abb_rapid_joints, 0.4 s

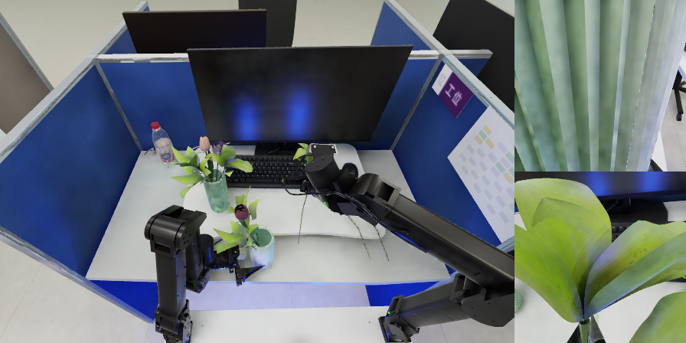R joints 51 81 88 -45 32 37, 321 -62 315, 81 18 -56, 7 -98 -21, 2. L joints -16 116 10 89 62 18, 205 74 54, 15 -98 -14, -99 -15 1, 72. Camera -114 72 854, 64 0 -77, -2 -100 -2
T_ROB_R: MoveAbsJ [51.2,80.9,88.1,-45.4,32.4,36.9], vmax, fine, tool0;
T_ROB_R: g_MoveTo 2.0;
T_ROB_L: MoveAbsJ [-16.1,116.3,9.5,89.0,61.8,17.7], vmax, fine, tool0;
T_ROB_L: g_MoveTo 72.1;

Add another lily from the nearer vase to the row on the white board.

T_ROB_R: MoveAbsJ [42.3,83.9,86.6,-49.8,20.9,34.2], vmax, fine, tool0;
T_ROB_R: g_MoveTo 0.0;
T_ROB_L: MoveAbsJ [-16.2,116.0,9.3,88.2,60.8,17.7], vmax, fine, tool0;
T_ROB_L: g_MoveTo 65.1;
